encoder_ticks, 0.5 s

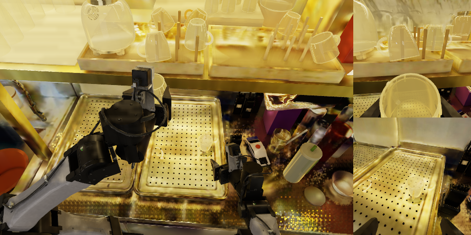R joints 6 38 16 3 -15 -4, 279 -150 203, 87 36 -33, 37 -93 -3, 80. L joints -64 62 94 -32 -57 -1, 235 77 573, 99 -11 1, -11 -99 1, 62. Camera -184 -6 940, 67 4 -74, 7 -100 1
2116,2480,2232,2080,1875,2004,80,1323,2751,3118,1688,1399,2037,62

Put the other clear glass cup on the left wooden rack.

2212,3131,2160,2866,2016,2032,85,1303,2996,3613,1473,1396,2085,55
